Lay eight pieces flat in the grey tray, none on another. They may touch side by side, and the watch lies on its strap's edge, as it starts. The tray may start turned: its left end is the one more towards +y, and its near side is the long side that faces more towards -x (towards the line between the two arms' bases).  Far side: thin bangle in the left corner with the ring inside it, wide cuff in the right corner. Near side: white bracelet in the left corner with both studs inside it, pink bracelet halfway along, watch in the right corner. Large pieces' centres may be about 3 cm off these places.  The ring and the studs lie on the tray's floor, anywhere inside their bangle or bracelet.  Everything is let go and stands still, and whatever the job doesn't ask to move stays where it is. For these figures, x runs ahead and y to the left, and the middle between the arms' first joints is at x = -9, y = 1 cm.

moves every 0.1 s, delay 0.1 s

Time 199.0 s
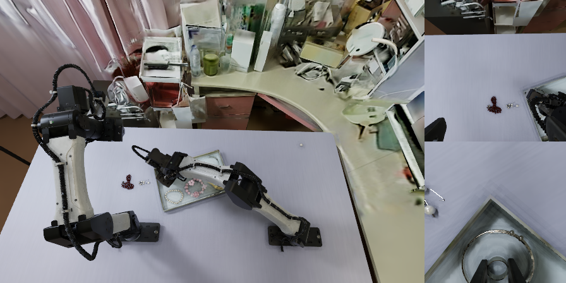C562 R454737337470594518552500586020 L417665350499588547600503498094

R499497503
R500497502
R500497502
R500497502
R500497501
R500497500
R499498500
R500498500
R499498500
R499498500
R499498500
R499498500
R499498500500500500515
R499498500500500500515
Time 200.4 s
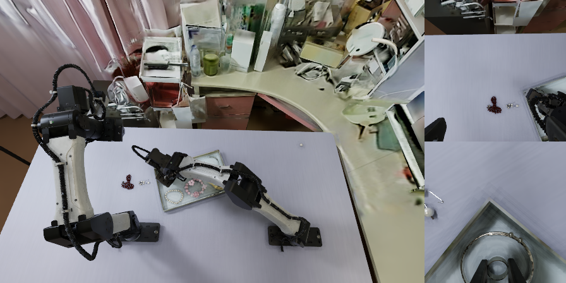C562 R454737338470594518552500585020 L417665350499588547600503498094

R500499500500500500513
R502501499
R503502499
R503502499
R503498499
R503494499
R503477498
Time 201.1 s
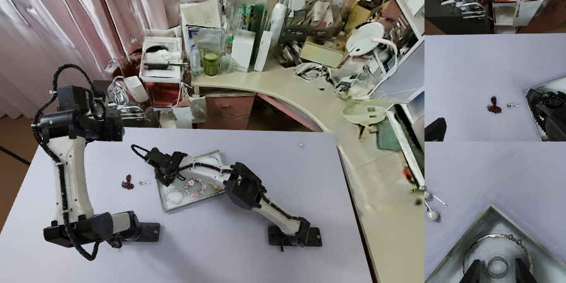C562 R453736338469593519552500585034 L417665350499588547600503498094

R502460499
R506446500
R514443500500501500500
R542458498499504498500
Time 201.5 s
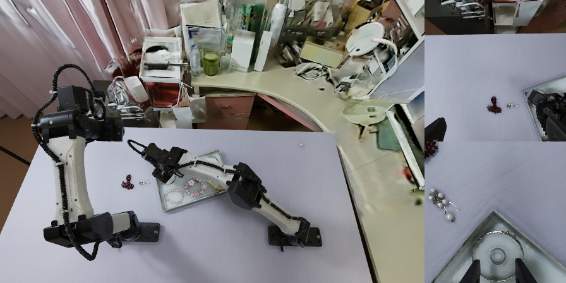C562 R452727339468593519552500585034 L417665350499588547600503498094

R563461500499506498500
R583464505501509501500
R583466513504511507500
R582474515505512509500
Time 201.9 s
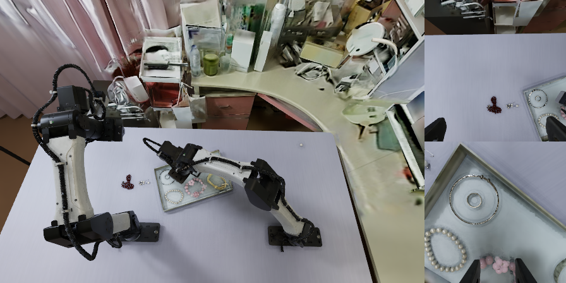C562 R475722336478596516557499582034 L417665350499588547600503498094

R578479515506511509500
R577483515506510508500
R578485513506509508500
R580494511505509507500
